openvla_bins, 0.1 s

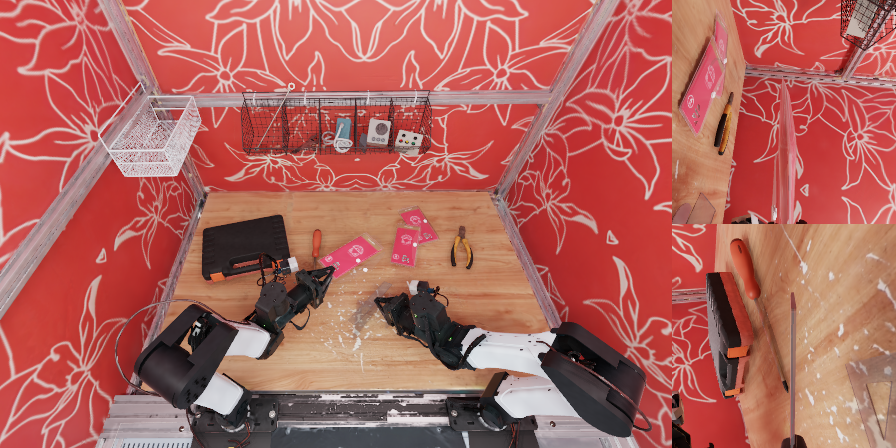R 117 210 850, -60 -22 77, 33 80 49, 1. L -16 126 829, 71 -53 48, -4 -70 -72, 9. Camera 875, -1 -64 -77

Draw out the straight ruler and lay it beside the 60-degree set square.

106 124 131 121 128 118 1 128 128 128 128 128 128 14
